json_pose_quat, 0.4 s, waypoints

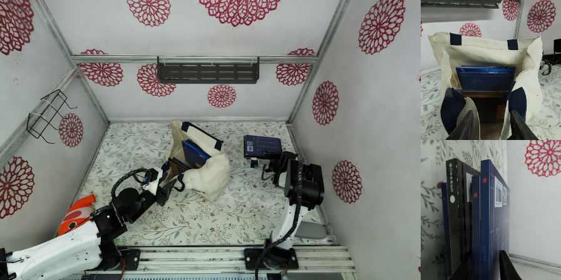R 465 -356 52, 89 27 -37, 40 -6 92, 28. L 235 85 219, 80 -57 -17, -58 -82 -1, 43. Camera -127 -68 881, 64 -1 -77, -1 -100 0
{"right": {"position": [0.465, -0.356, 0.052], "rotation": [0.293, 0.549, 0.619, 0.479], "gripper": 0.028}, "left": {"position": [0.235, 0.085, 0.219], "rotation": [0.194, 0.728, -0.234, 0.614], "gripper": 0.043}}

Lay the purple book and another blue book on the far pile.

{"right": {"position": [0.460, -0.358, 0.056], "rotation": [0.249, 0.586, 0.633, 0.441], "gripper": 0.044}, "left": {"rotation": [0.193, 0.728, -0.234, 0.615], "gripper": 0.000}}
